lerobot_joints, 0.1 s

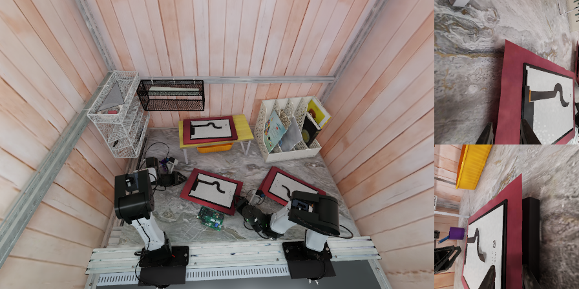R joints 66 106 21 54 37 86, 235 -22 37, 82 38 -42, -18 -52 -83, 25. L joints 13 106 52 -24 50 10, 343 248 44, 30 -72 -63, -18 -69 70, 26. Camera -104 103 896, 62 -4 -78, -4 -100 2
{"right_j1.pos": 65.5, "right_j2.pos": 105.8, "right_j3.pos": 21.1, "right_j4.pos": 53.7, "right_j5.pos": 36.9, "right_j6.pos": 85.8, "right_grip.pos": 28, "left_j1.pos": 12.9, "left_j2.pos": 105.5, "left_j3.pos": 51.9, "left_j4.pos": -24.5, "left_j5.pos": 50.2, "left_j6.pos": 10.4, "left_grip.pos": 29}

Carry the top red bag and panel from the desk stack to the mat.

{"right_j1.pos": 65.3, "right_j2.pos": 106.2, "right_j3.pos": 20.5, "right_j4.pos": 49.7, "right_j5.pos": 38.9, "right_j6.pos": 86.0, "right_grip.pos": 28, "left_j1.pos": 13.3, "left_j2.pos": 97.7, "left_j3.pos": 60.9, "left_j4.pos": -38.0, "left_j5.pos": 39.1, "left_j6.pos": 9.7, "left_grip.pos": 36}
